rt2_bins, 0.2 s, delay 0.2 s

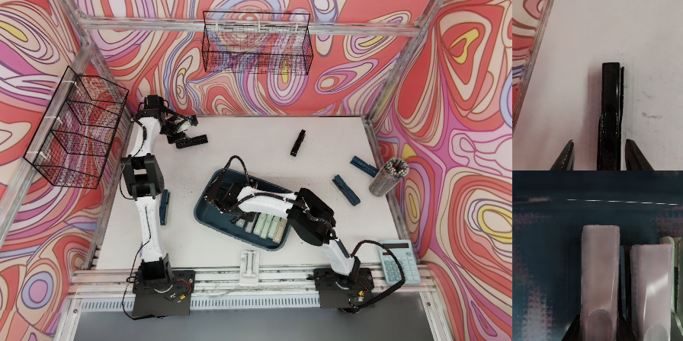R 249 28 24, 33 -19 -93, -40 -91 5, 25. L 580 287 77, 39 -42 -82, -91 -29 -29, 43. Camera -156 26 980, 52 -3 -85, -2 -100 3

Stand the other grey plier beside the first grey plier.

0 127 126 124 128 128 128 235 130 126 118 128 129 128 139
